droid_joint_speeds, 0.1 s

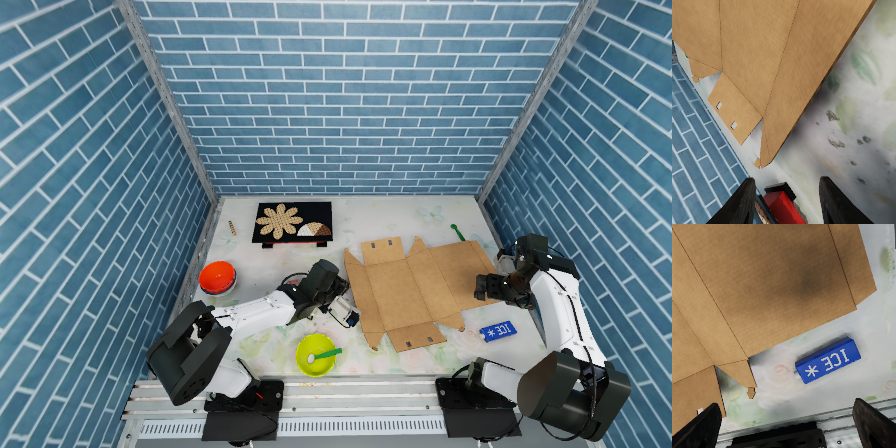R joints -21 67 59 -70 -2 -8, 207 -376 158, 19 -4 -98, -22 -98 0, 93. L joints -43 81 39 -4 0 96, 267 47 101, 50 -49 -71, -43 57 -70, 47. Camera -135 77 889, 64 -2 -77, -1 -100 1

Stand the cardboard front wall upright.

[0.00, 0.00, 0.00, 0.00, 0.00, 0.00, 0.00, -0.07, 0.22, 0.15, -0.06, 0.12, 0.35, 0.51]
